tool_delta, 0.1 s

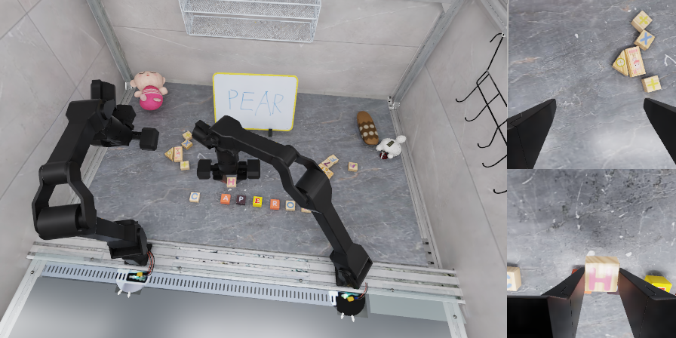R -59 758 434, 3 100 -1, 100 -3 0, 25. L -352 671 511, 4 93 36, 100 0 -9, 84. Camera 819, 2 84 54, 100 -2 0

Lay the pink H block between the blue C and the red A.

R473445510500500507493 L505485497500502501502
